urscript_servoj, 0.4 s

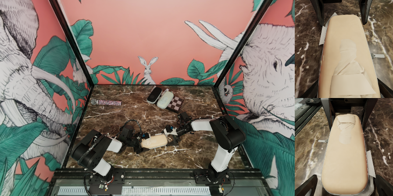R joints 24 105 46 -16 -57 -71, 221 -50 29, -22 82 -53, 97 24 -3, 93. L joints -28 88 16 25 39 36, 191 76 14, 15 -81 -56, -98 -18 1, 78. Camera -129 87 894, 63 -2 -78, 0 -100 2
servoj([0.4231, 1.8263, 0.7959, -0.2819, -0.9880, -1.2471]) # right
rq_move(1) # right
servoj([-0.4963, 1.5417, 0.2743, 0.4335, 0.6885, 0.6236]) # left
rq_move(40) # left

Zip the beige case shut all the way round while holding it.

servoj([0.5203, 1.6693, 1.0082, -0.7452, -0.8507, -0.9493]) # right
rq_move(25) # right
servoj([-0.5007, 1.5418, 0.2673, 0.4368, 0.6597, 0.6131]) # left
rq_move(151) # left
